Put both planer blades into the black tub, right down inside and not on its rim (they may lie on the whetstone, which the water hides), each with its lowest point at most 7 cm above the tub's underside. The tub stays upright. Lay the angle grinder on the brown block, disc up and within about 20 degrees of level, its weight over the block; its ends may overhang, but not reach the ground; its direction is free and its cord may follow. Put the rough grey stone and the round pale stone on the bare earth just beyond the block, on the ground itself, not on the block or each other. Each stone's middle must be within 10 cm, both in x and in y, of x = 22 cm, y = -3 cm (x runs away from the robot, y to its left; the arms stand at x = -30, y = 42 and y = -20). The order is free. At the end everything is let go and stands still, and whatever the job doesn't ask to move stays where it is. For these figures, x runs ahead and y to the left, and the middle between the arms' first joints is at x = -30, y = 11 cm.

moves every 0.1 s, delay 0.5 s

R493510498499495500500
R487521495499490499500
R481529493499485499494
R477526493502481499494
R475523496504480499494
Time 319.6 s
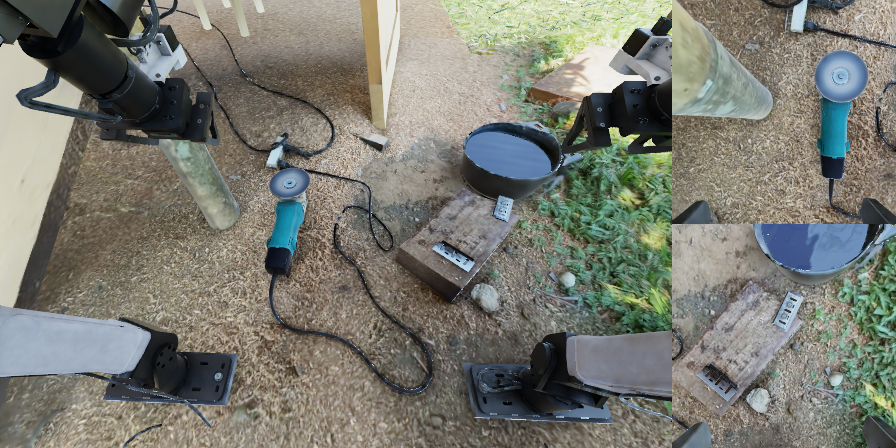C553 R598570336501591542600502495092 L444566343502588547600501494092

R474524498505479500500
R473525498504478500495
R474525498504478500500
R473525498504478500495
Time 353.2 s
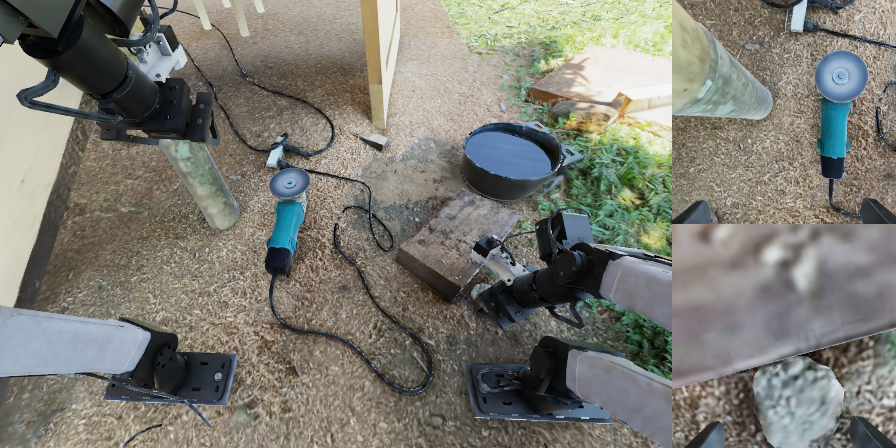C553 R579645309483596523586503550076 L444566343502588547600501494092

R505501508502501498494
R504500507502501498488
R504500506502501498488
R504500505501501498488
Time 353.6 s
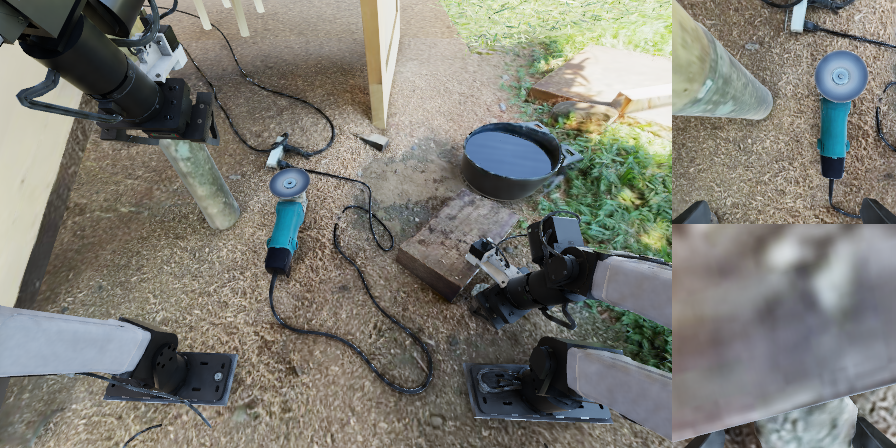C553 R578647309482596523586504550076 L444566343502588547600501494092

R503500504501500498488
R503500502501500498488
R501500501500500500488
R501500501500500500494
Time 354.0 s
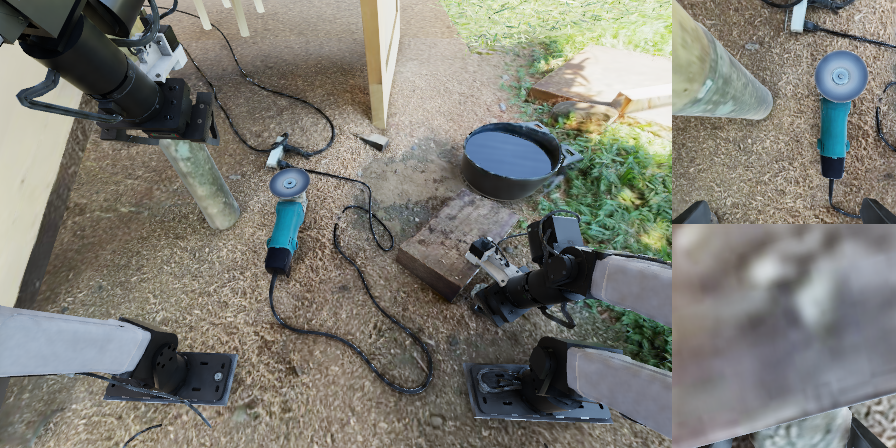C553 R579648310483596524587503550064 L444566343502588547600501494092

R501500501500500500494
R500488501501500500494
R500478501501499499504
R501466500
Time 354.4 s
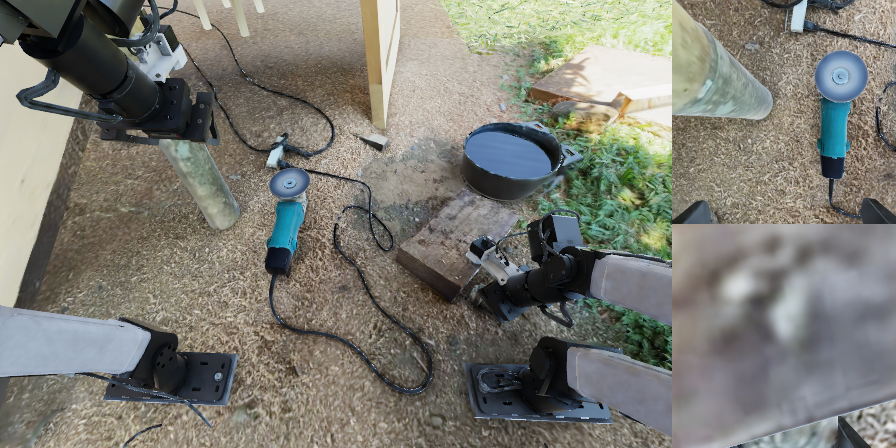C553 R579648311484596525587502549053 L444566343502588547600501494092

R502457501
R503454498
R503457491
R503459487496500500504
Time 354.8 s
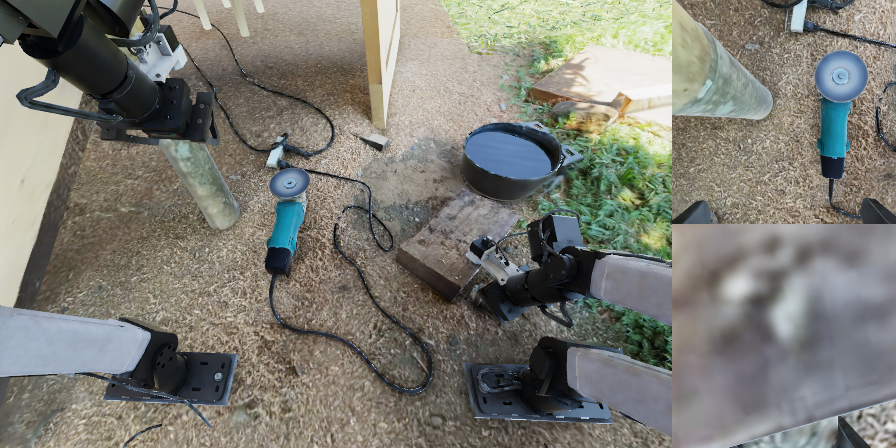C553 R579647311484596525587502549052 L444566343502588547600501494092

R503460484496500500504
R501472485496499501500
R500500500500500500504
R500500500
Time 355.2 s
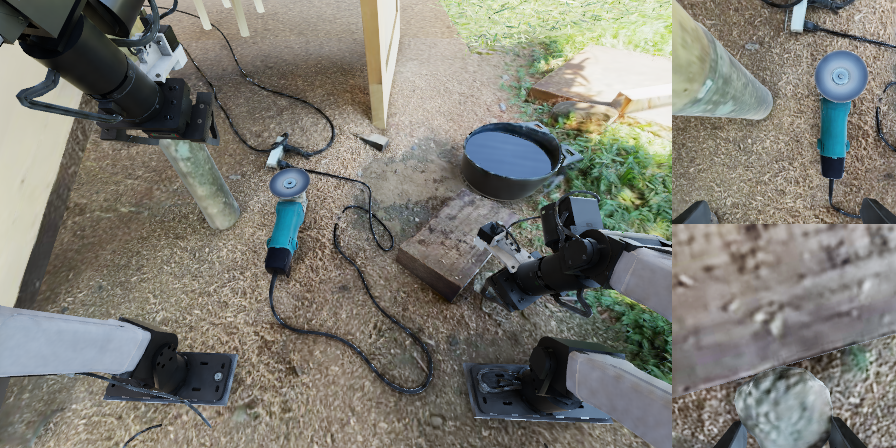C553 R580636313485595528587499549048 L444566343502588547600501494092

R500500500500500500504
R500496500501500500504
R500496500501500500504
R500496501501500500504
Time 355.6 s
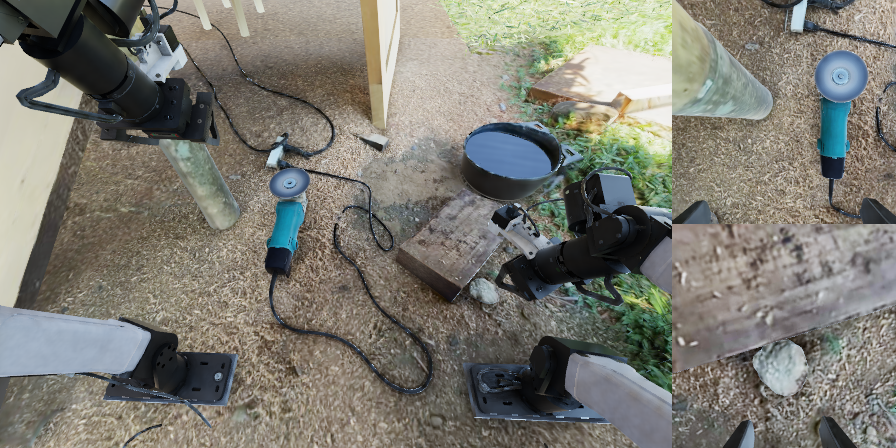C553 R581626312485595529588499548040 L444566343502588547600501494092

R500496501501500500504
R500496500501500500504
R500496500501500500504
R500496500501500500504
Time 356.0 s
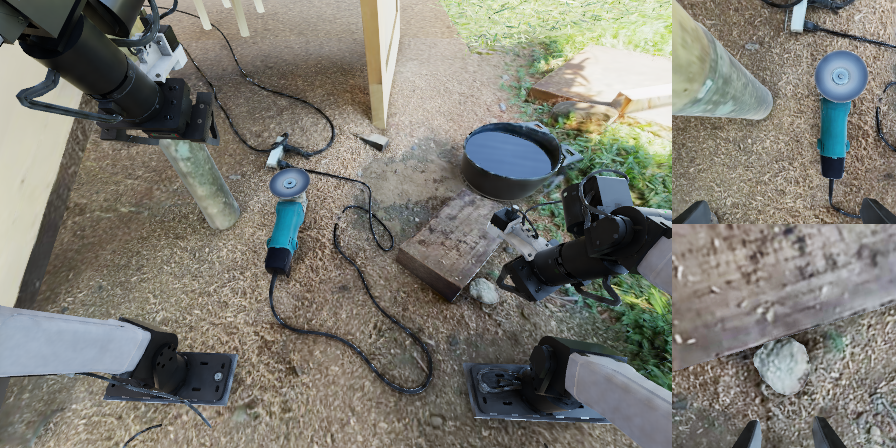C553 R581627312485595527588500547032 L444566343502588547600501494092

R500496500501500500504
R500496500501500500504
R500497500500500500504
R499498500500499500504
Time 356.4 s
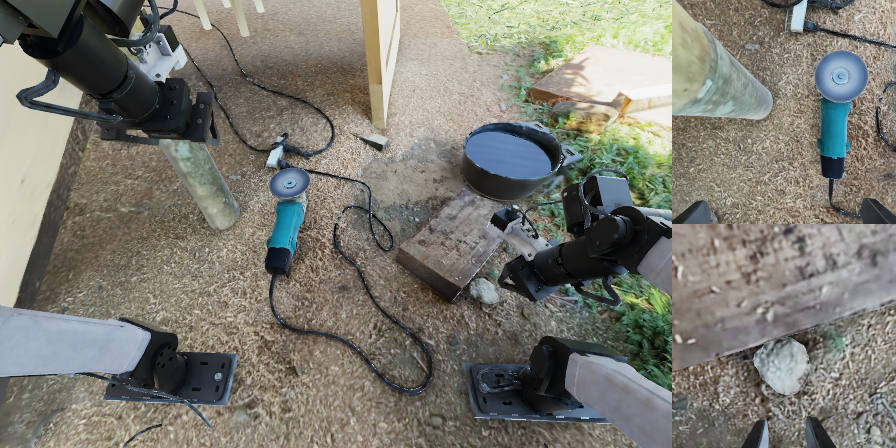C553 R581627312485595528588500547023 L444566343502588547600501494092

R500499500500500500504
R500500500500500500504
R500500500500500500504
R500500500500500500504
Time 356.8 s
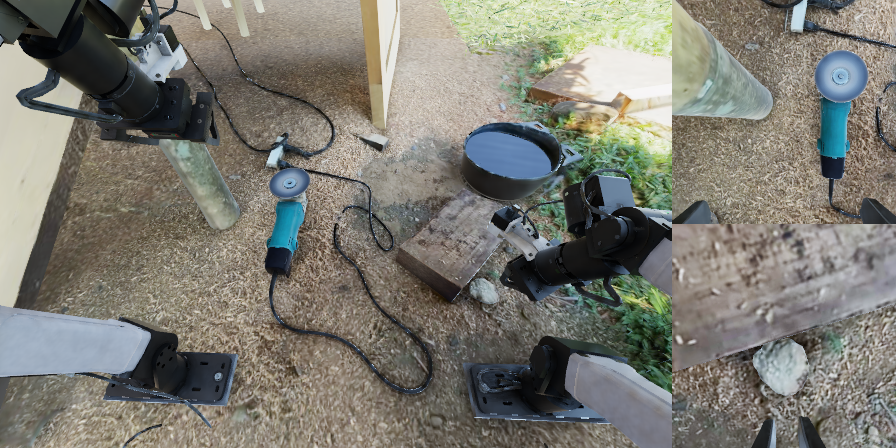C553 R581626312486595529588499547014 L444566343502588547600501494092

R500500500500500500504
R500500500500500500504
R500500500500500500504
hold
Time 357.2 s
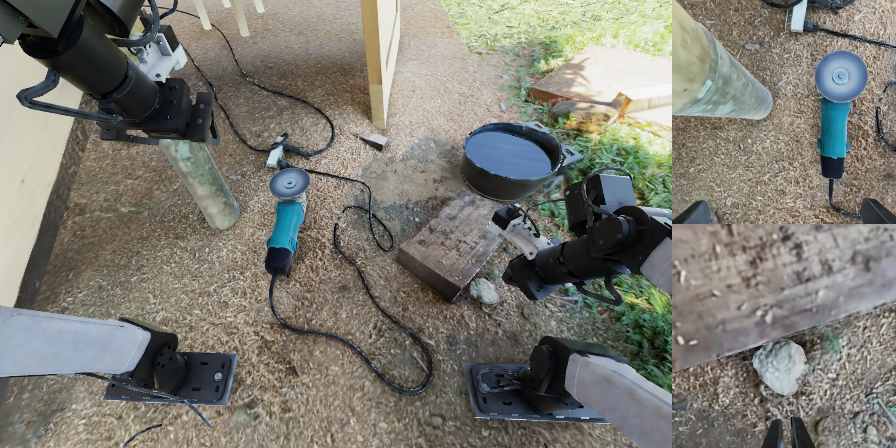C553 R581626312486595529588499547006 L444566343502588547600501494092

R500500500500500500540
R500500500500500500540
R500500500500500500540
R500500500500500500537
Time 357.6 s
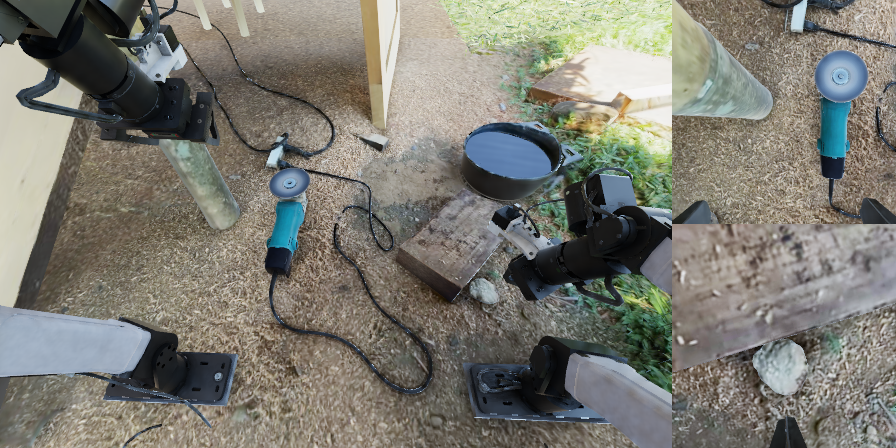C553 R581626312486595529588499547000 L444566343502588547600501494092

R500500500500500500528
R500500500500500500510
hold
hold
hold
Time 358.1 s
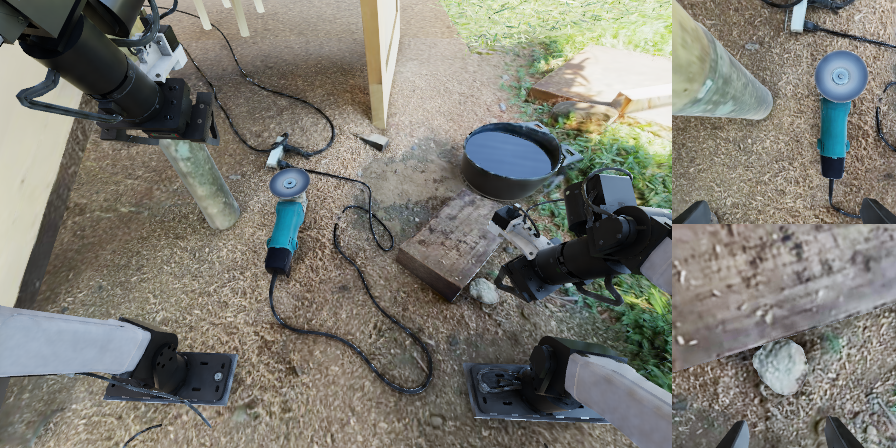C553 R581626312486595529588499547047 L444566343502588547600501494092

R500504503501496500500
R501508506502491499500
R500512505501488499500
R500516506501485500500
R499519505500484500500
R498521504500483501500
R497523504501483500500
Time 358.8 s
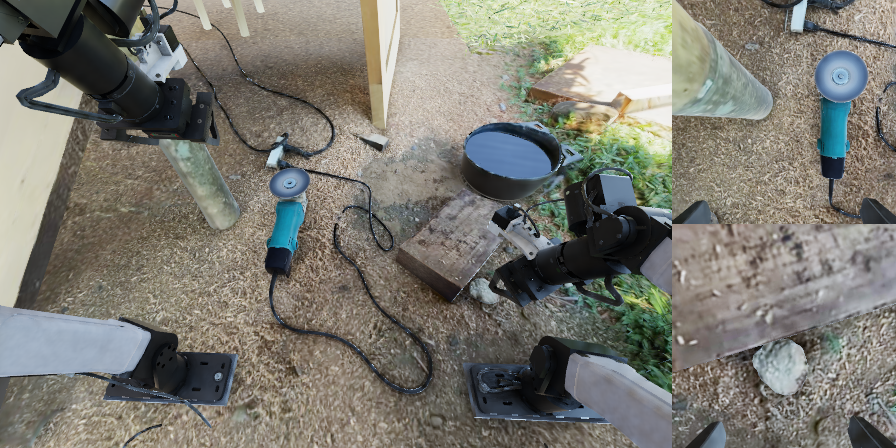C553 R581626312486595529588499548075 L444566343502588547600501494092

R498523505502483500500
R497525506503483500500
R497526507503484500500
R494528504502487501500
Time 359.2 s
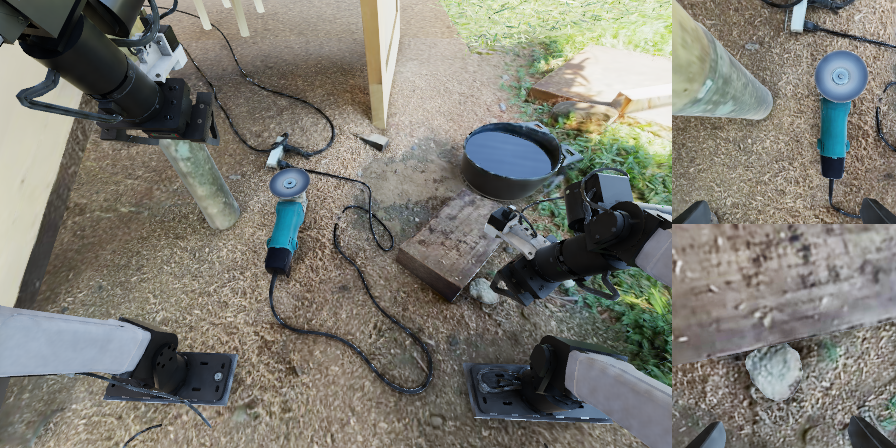C553 R582628314484595527582498558075 L444566343502588547600501494092

R492529502500490502500
R491528499500493502500
R491526498499495502500
R491522498500496502500
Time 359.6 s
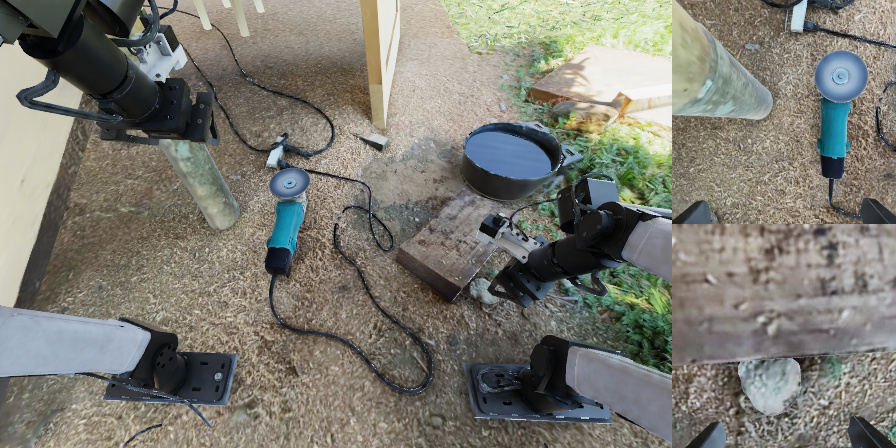C553 R582633315481595524573497569075 L444566343502588547600501494092

R492519499500497502500
R491518495499498502500
R490519491497498503500
R491517490497499503500
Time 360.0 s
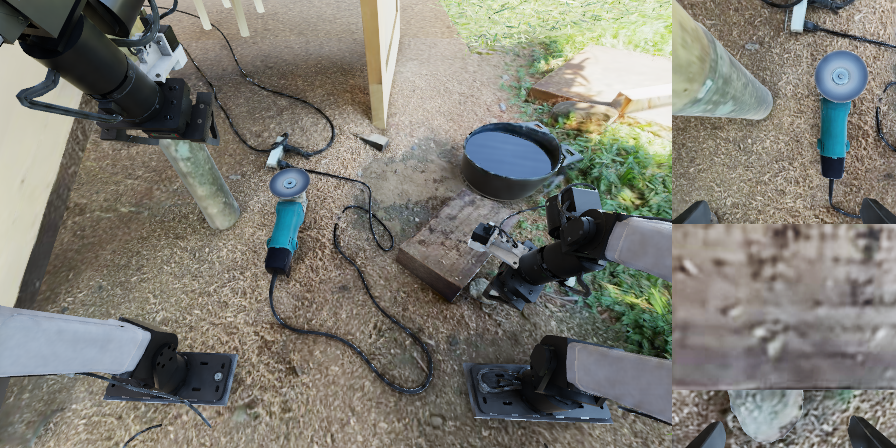C553 R582640316479595522568498574075 L444566343502588547600501494092

R493514490497500503500
R494511492498500503491
R494510492497499503491
R494510491497499503482
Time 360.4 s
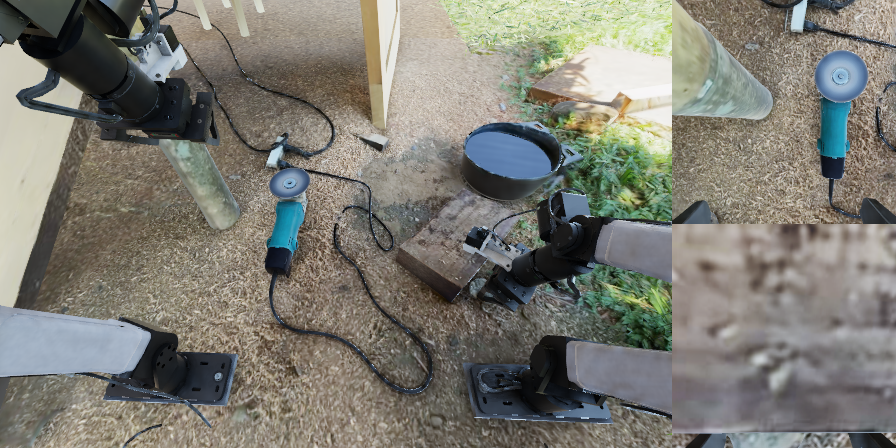C553 R581643317479595522566497575075 L444566343502588547600501494092

R494509491497500502482
R495507493498500502482
R497504496499500501482
R497504496499500501491
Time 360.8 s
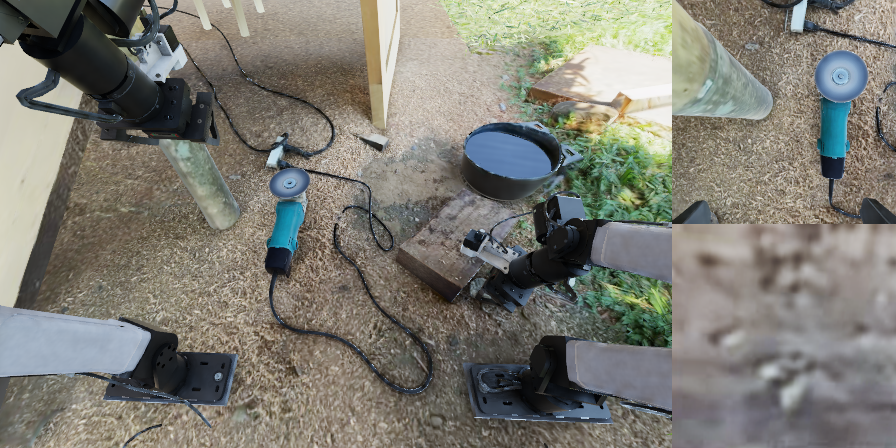C553 R580645317479595521565498576069 L444566343502588547600501494092

R497504496499500501491
R497496486495500502491
R497489475491500503490
R499477475492500503490
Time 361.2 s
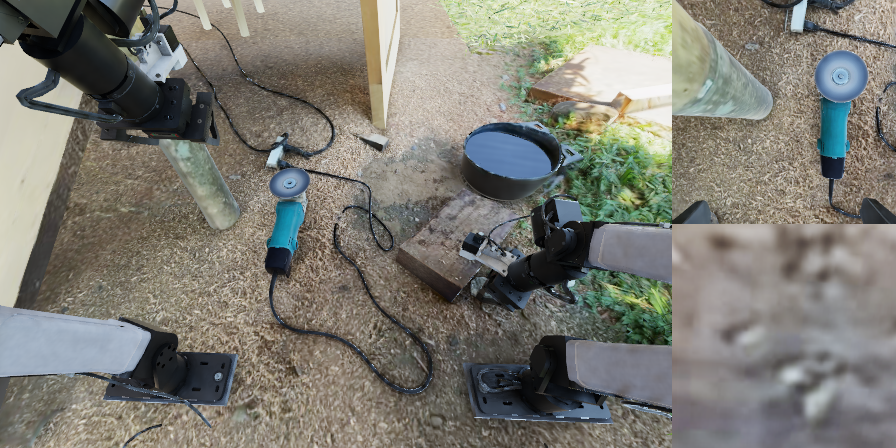C553 R580646316477595520565500576052 L444566343502588547600501494092

R502467479494499503490
R504456487497499502490
R504450492
R505447499502497500490
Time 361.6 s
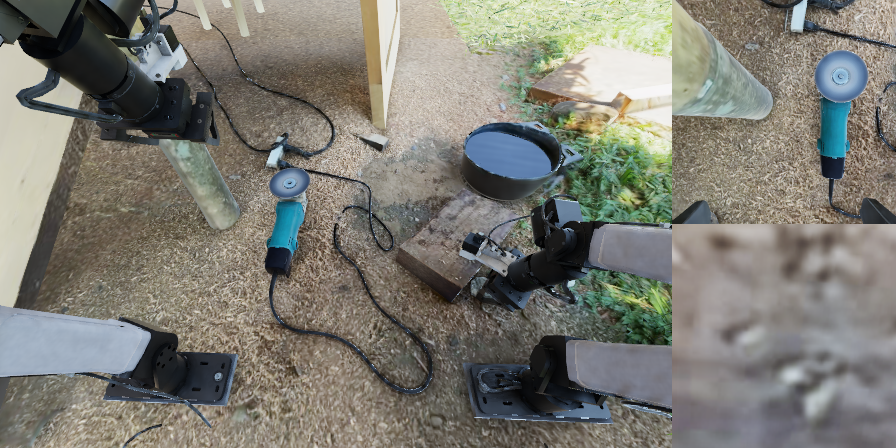C553 R579646315477596519565501576052 L444566343502588547600501494092

R507447503504498499490
R506461501503498499490
R503475498
R500487494
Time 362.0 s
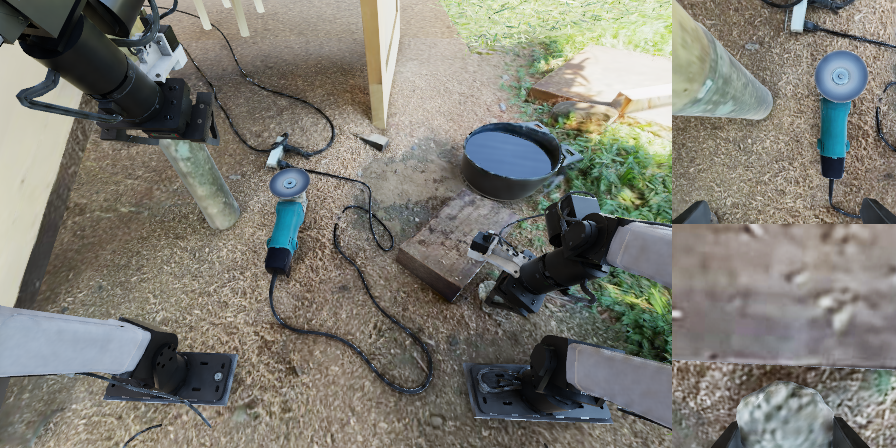C553 R580638311476596516567504574052 L444566343502588547600501494092

R500490495
R501489498
R501489499
R501490501
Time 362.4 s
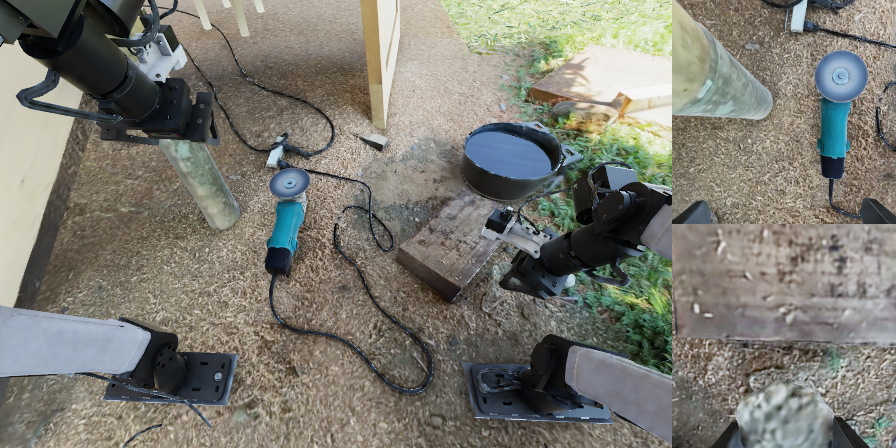C553 R582626314478595521567500575052 L444566343502588547600501494092

R501492501
R500496500
hold
hold
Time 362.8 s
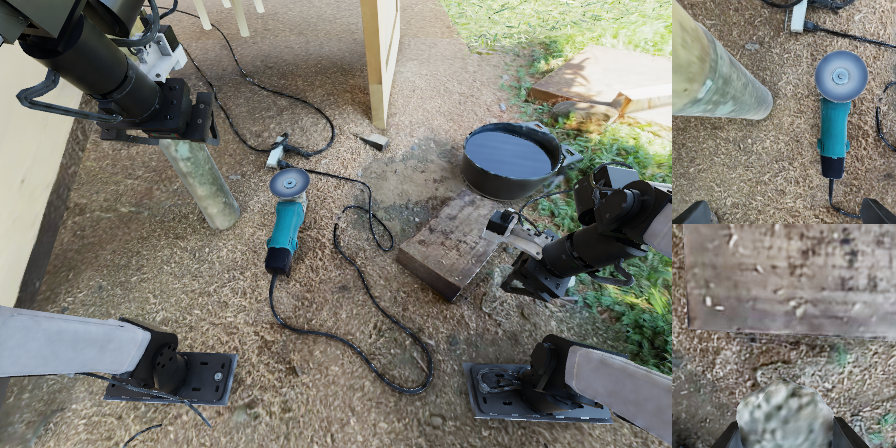C553 R582625312477596518566502575052 L444566343502588547600501494092

hold
hold
hold
hold
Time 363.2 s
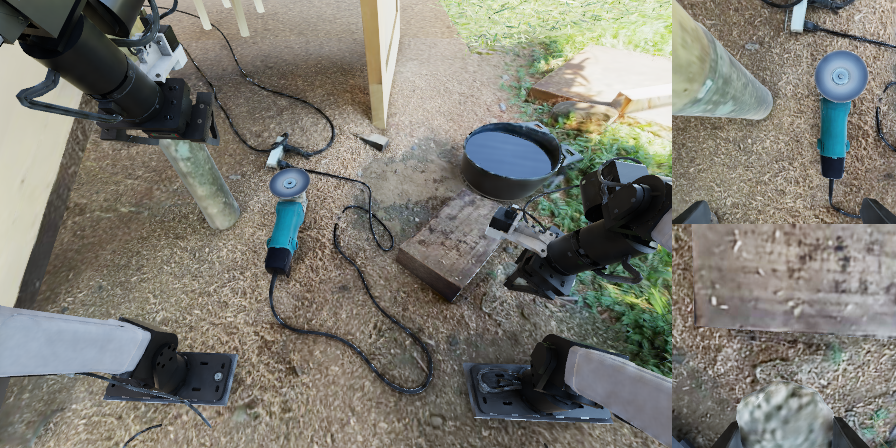C553 R582623312477595519565501576052 L444566343502588547600501494092

hold
R496499514
R492497526
R488497538500502500490
R487499545500505500490
R489501548501507499490
R490502550502508498490
R491504550502509498490
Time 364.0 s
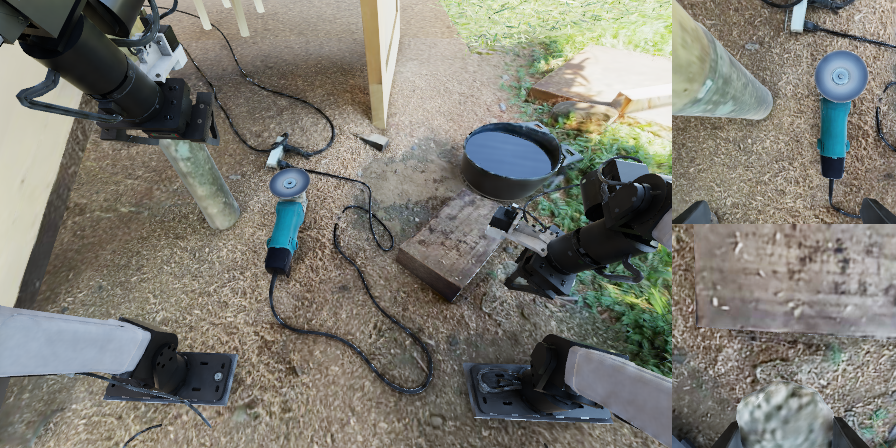C553 R582622313476595519564501577052 L444566343502588547600501494092

R491504550502509497490
R491504550502510497490
R491505550502509497490
R491505550502509497490
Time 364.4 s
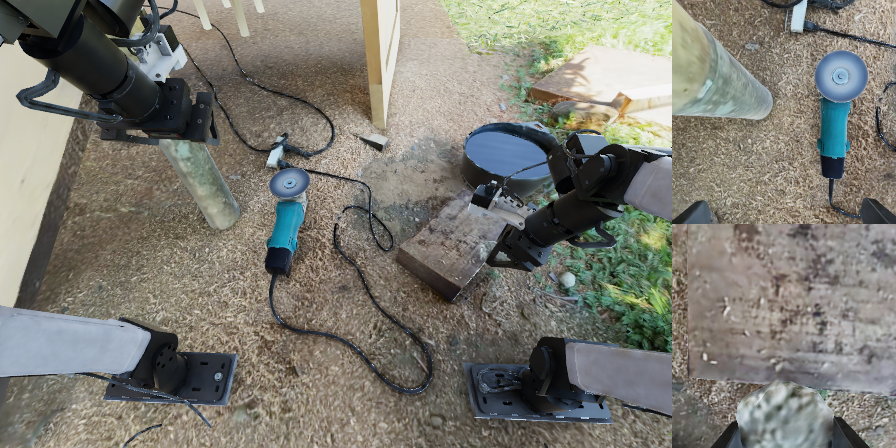C553 R576621324474595517563504577052 L444566343502588547600501494092

R491506550501509496490
R490506550501509496490
R489506549501509496490
R490507548501509497490
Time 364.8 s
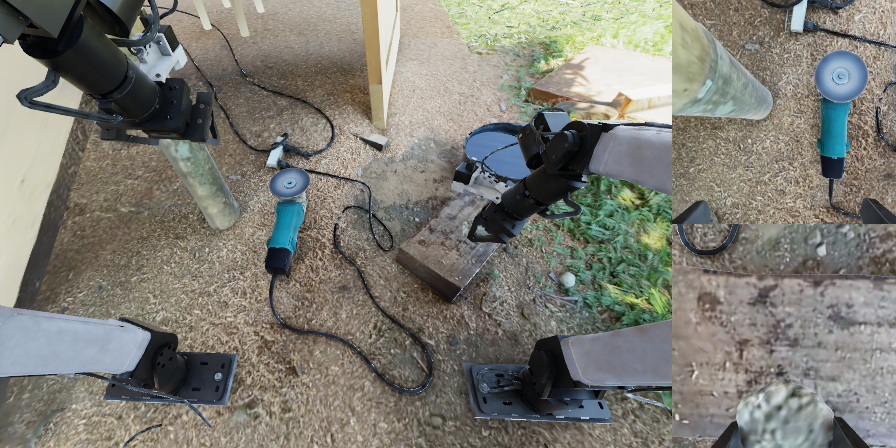C553 R572621338474595518566504575052 L444566343502588547600501494092

R490508547501508497490
R490509547501508496490
R489510545500508496490
R488511544499508496490
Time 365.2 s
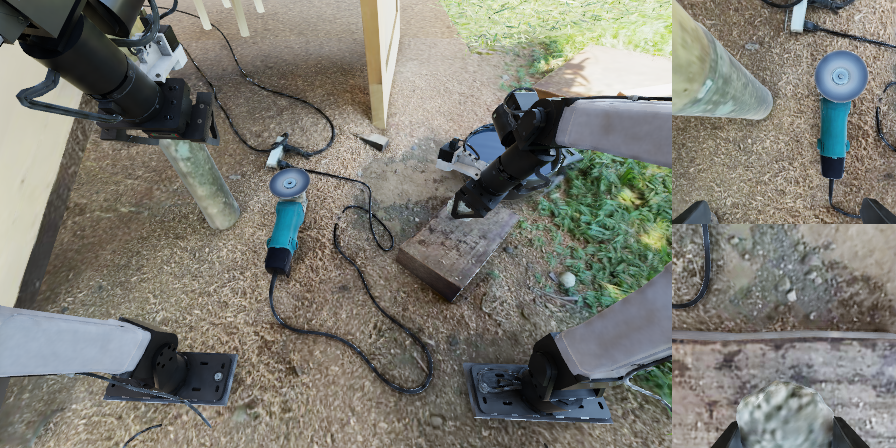C553 R567620353475595519570504571052 L444566343502588547600501494092

R489511541498508496490
R490515539497508496490
R490518537497508496490
R490525536496507496490
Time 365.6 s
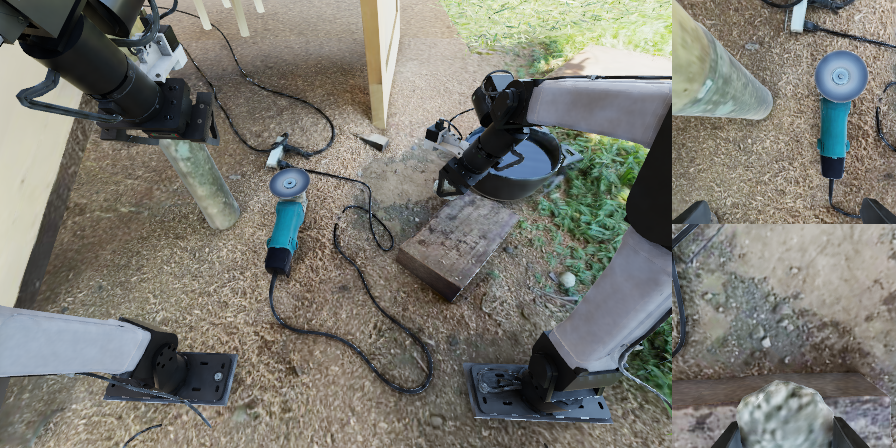C553 R563620368476595522573503568052 L444566343502588547600501494092

R490531534496507496490
R491539530496506496490
R492545526496506495490
R496536516496505495490
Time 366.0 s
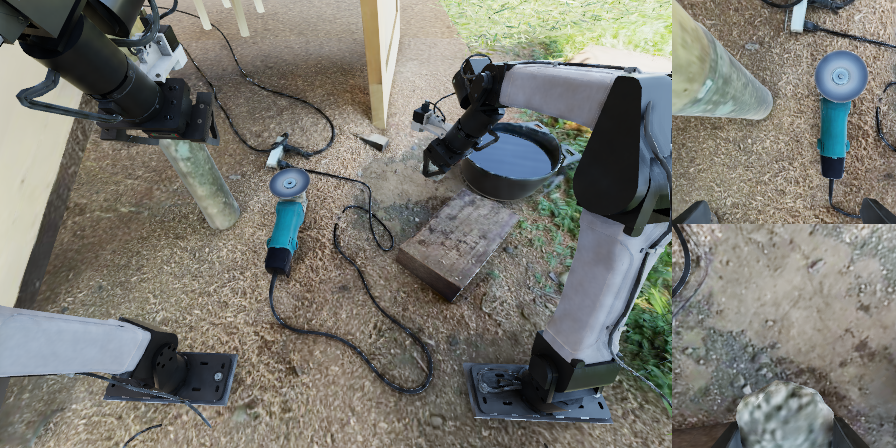C553 R558619383477594525576502565052 L444566343502588547600501494092

R497536513497504495490
R498534511498503496490
R498535513499503496490
R498532511500503496490
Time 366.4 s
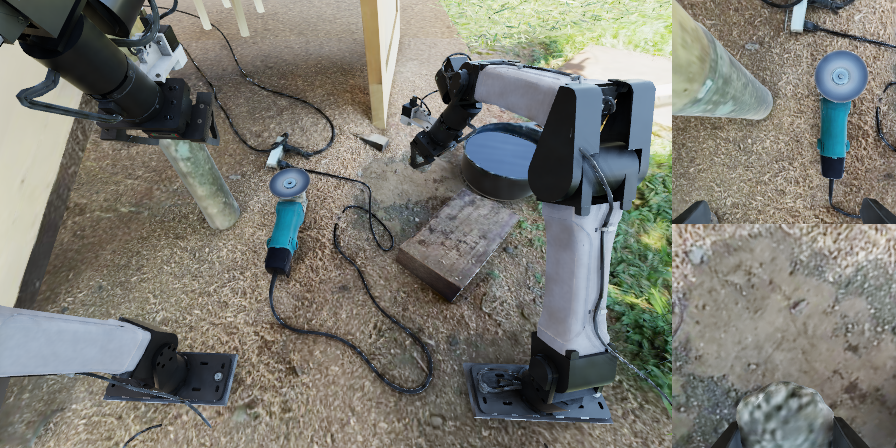C553 R554625395477594525578502562052 L444566343502588547600501494092

R498530510501503496490
R498526511502503496490
R498527511502503496490
R499530509501503496490
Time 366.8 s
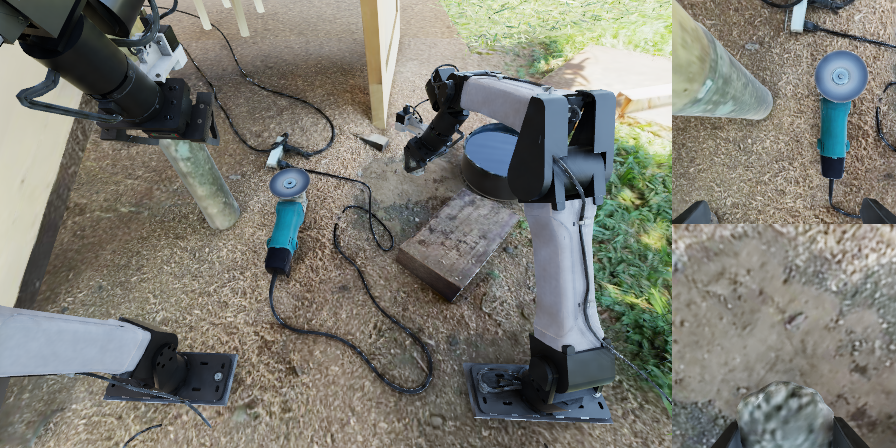C553 R553632398478595523579504561052 L444566343502588547600501494092

R499529508501503496490
R499527509501503496490
R499527508501503496490
R499528507501503496490
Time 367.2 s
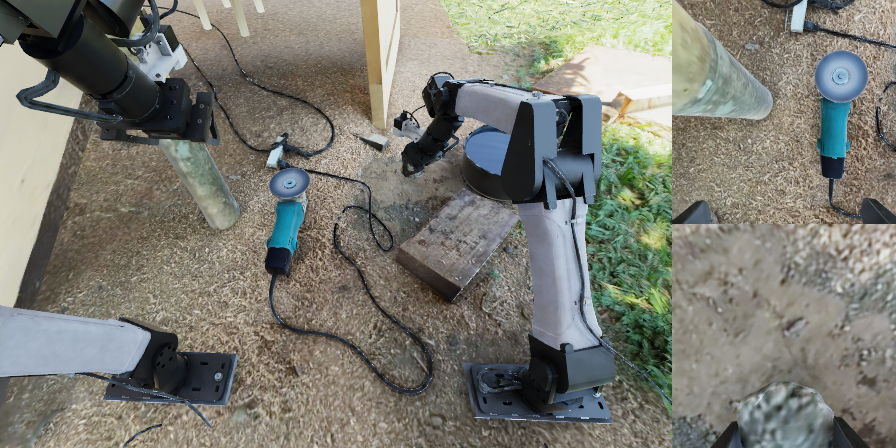C553 R552636399478595522579504561052 L444566343502588547600501494092

R499524507501503496490
R500520507502502496490
R500520505501502496490
R500520505501502496490
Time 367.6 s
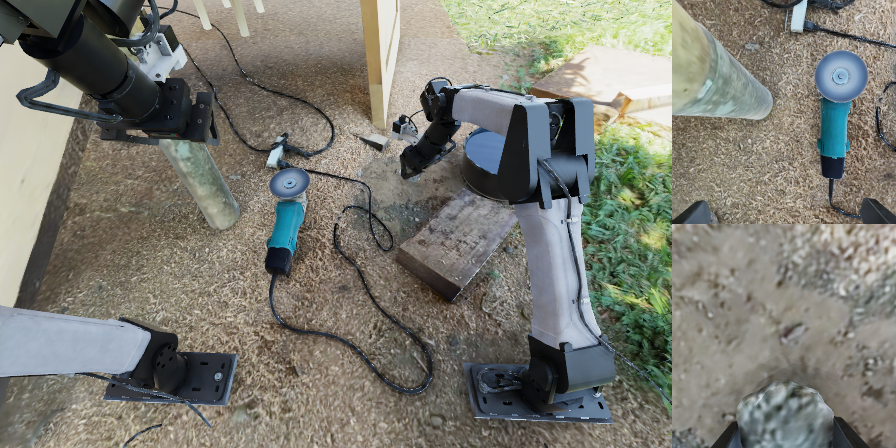C553 R552640400478595522579504561052 L444566343502588547600501494092

R500520504501502496490
R500520504501502496490
R500518502500502497490
R501514500499502498490
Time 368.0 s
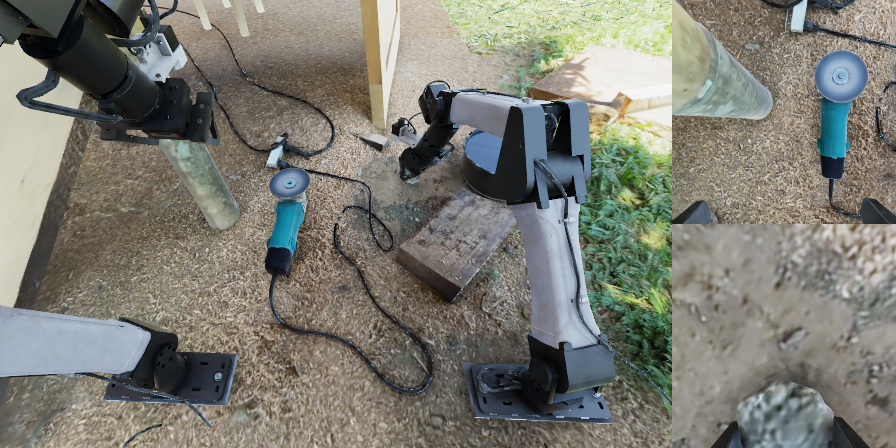C553 R552641401478595522579504561052 L444566343502588547600501494092

R502509498
R502504498
R502504498
R501504497
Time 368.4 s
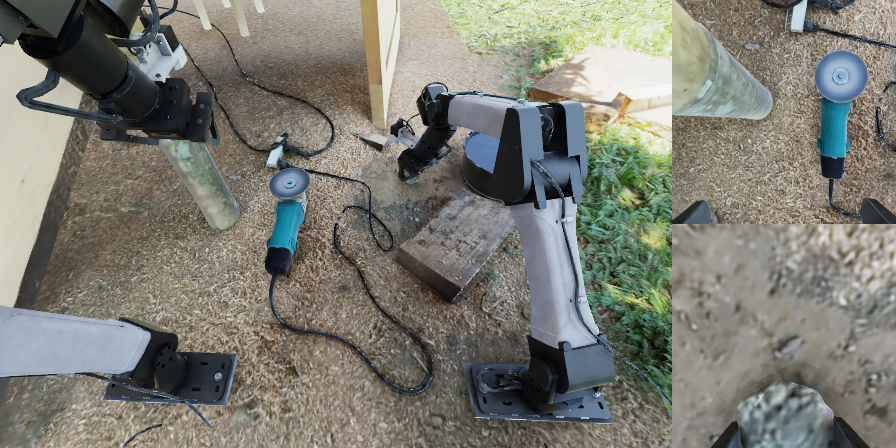C553 R552644402480595524579501561052 L444566343502588547600501494092

R501504498
R501504498
R501503498
R501503498
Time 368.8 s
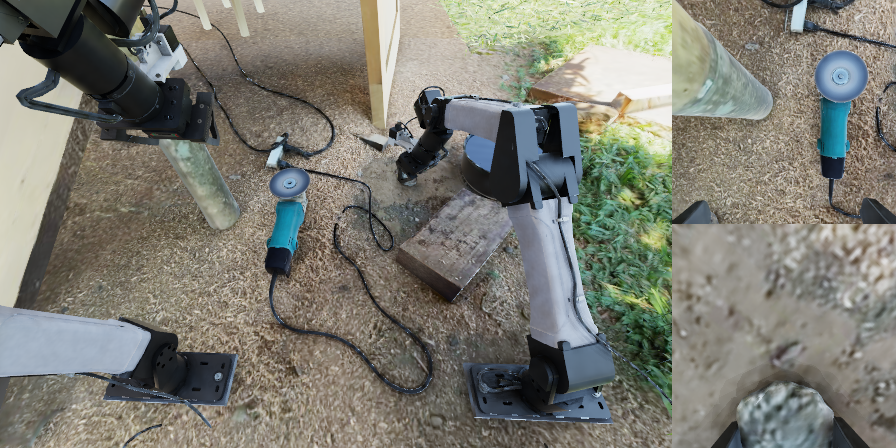C553 R551645403481595524580501560052 L444566343502588547600501494092

R502504498
R501504498
R501503498
R501503498
R501503497499500500517
R501503498499500500517
R501502498499500500512
R501497501
R501497501
R501497501
R502484496
